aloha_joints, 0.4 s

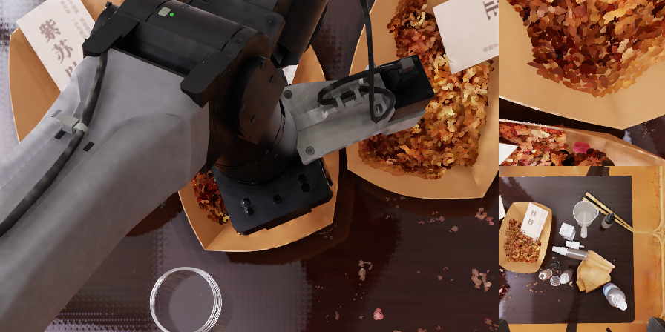R joints -13 76 100 -85 -6 -12, 273 -272 319, 47 1 -88, 1 -100 -1, 92. L joints -22 111 75 -55 0 44, 319 105 33, -2 1 -100, -92 -40 1, 26. Camera 173 -61 752, 20 25 -95, 5 -97 -25
[-0.384, 1.935, 1.315, -0.963, 0.008, 0.773, 0.29, -0.229, 1.334, 1.744, -1.490, -0.110, -0.213, 1.00]

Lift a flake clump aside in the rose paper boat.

[-0.384, 1.904, 1.341, -1.012, 0.008, 0.773, 0.26, -0.229, 1.334, 1.744, -1.490, -0.110, -0.213, 1.00]
